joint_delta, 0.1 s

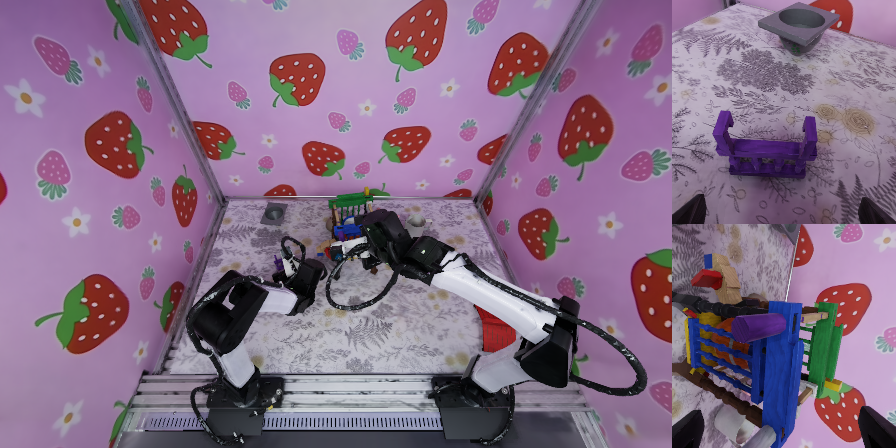R joints 50 86 83 -34 21 -72, 330 -12 292, 76 32 -57, 54 18 82, 93. L joints -32 99 35 21 -49 -38, 367 215 63, 81 36 -46, 43 -90 5, 91. Camera -124 55 882, 64 0 -77, 0 -100 -1

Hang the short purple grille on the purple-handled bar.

R500500500500500500501 L514516477529509526501
